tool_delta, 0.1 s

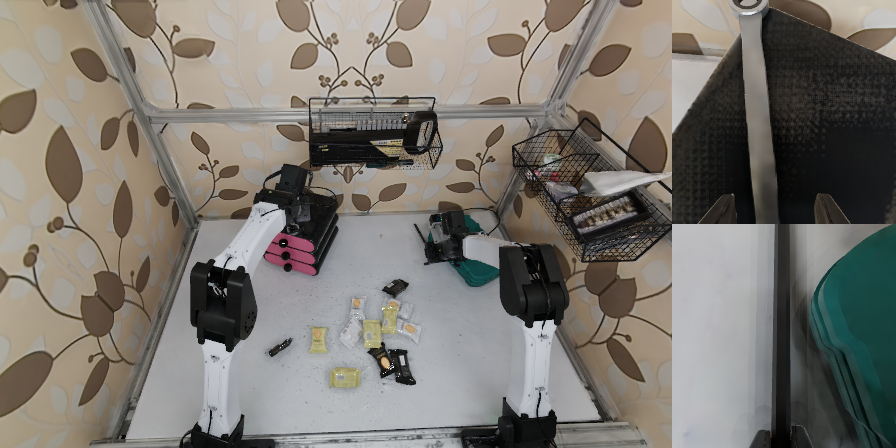R 316 837 671, -9 84 54, 99 0 16, 9. L -129 649 674, -7 73 67, 99 0 11, 40. Camera 870, 0 72 69, 100 0 0

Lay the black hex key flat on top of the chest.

R520459446515512481491 L470513434468496536499
